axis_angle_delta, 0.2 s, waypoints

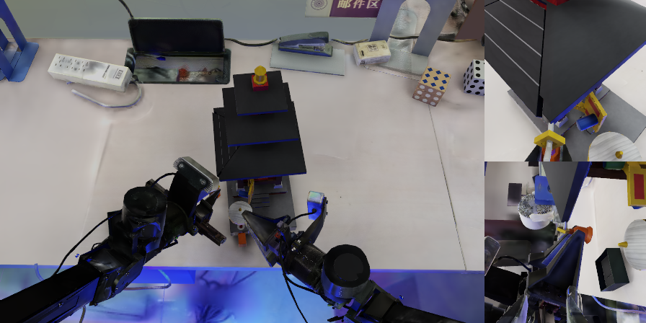R 268 -7 178, 66 74 -12, -3 -14 -99, 26. L 338 58 140, 69 -57 -44, -64 -77 -1, 14. Camera 0 -2 862, 48 1 -88, -1 -100 -1

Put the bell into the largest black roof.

right position: 0.0 0.0 0.0; rotation: 0.28 -0.79 -0.54 0.1; gripper: 2.7
left position: 0.0 0.0 -0.1; rotation: -0.73 -0.68 -0.01 0.7; gripper: 0.0
